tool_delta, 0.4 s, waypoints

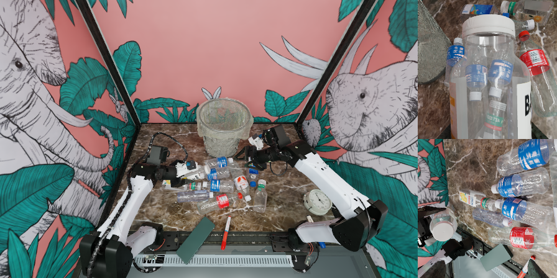R 142 620 395, -70 68 19, 69 72 -2, 74. L -83 680 365, 70 65 28, 19 20 -96, 56. Camera 877, 0 76 65, 100 0 0

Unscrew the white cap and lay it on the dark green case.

R471446522520479511499 L506504496499504501459
